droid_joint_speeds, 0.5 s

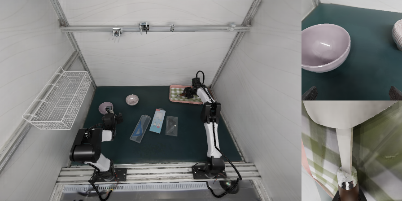R joints -1 155 142 -46 -21 76, 633 -265 28, 48 35 -80, -80 -21 -57, 19. L joints 1 90 24 39 -9 -6, 387 334 73, 87 16 -46, 19 -98 2, 93. Camera -136 63 877, 64 -2 -77, -2 -100 0

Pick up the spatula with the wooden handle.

[0.13, -0.42, -0.34, 0.05, 0.08, 0.12, 0.93, 0.00, 0.00, 0.00, 0.00, 0.00, 0.00, 0.00]
